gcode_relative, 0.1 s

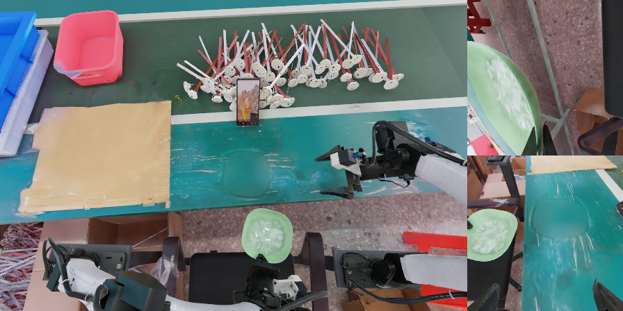R 244 -240 113, -1 86 -51, 100 -1 -2, 89. L 26 -76 9, 61 -7 -79, -76 23 -61, 4. Camera 48 0 730, 37 1 -93, 2 -100 0

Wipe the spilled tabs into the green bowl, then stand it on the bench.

T1 G91 G1 X0.0 Y0.0 Z0.0 A0.0 B0.0 C0.0 S89.6
T2 G91 G1 X5.3 Y4.3 Z9.1 A-0.1 B0.1 C0.2 S0.0
